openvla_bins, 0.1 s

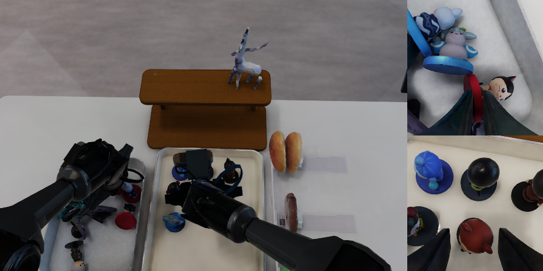R 0 121 878, 0 4 100, 99 -11 0, 41. L -205 105 904, -15 28 95, 47 -82 32, 9. Camera 866, -4 -53 -85

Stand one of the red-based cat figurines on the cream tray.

128 127 123 128 128 128 106 128 127 126 128 128 128 0
